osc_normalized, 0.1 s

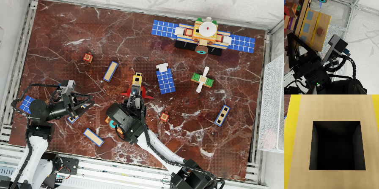R 317 -4 135, 71 1 -71, 2 -100 0, 31. L 270 158 238, 44 -90 -5, 30 10 95, 39. Camera 126 -62 1361, 17 3 -98, 15 -99 0

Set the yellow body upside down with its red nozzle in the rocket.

[0.000, 0.001, -0.009, 0.000, 0.000, 0.000, 1.00, 0.000, 0.000, 0.000, 0.000, 0.000, 0.000, 0.18]
